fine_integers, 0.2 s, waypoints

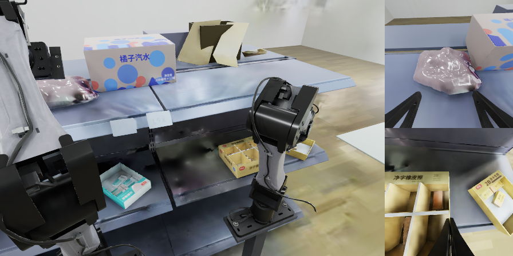R 207 -414 77, 63 -12 -76, -5 -99 11, 3. L 271 268 433, 85 0 -52, -2 -100 -2, 92. Camera -312 118 583, 79 -32 -52, -37 -93 0
20695,-41395,7662,28393,-177,10232,289,27072,26818,43330,-27304,447,-15304,9200

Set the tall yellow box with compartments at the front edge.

21731,-41457,7590,28359,397,11523,0,27073,26815,43349,-27300,449,-15315,9200
